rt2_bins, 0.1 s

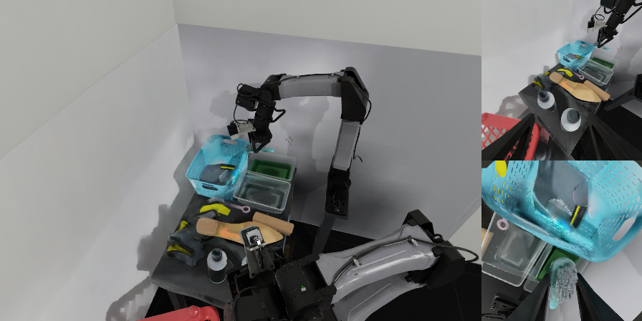R 330 -260 139, 18 8 -98, 50 -87 2, 39. L 231 213 227, 57 -69 -45, -76 -64 1, 79. Camera 156 517 821, 20 -70 -69, -96 -28 0

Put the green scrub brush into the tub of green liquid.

0 121 126 128 130 127 114 255 128 128 128 128 128 128 34
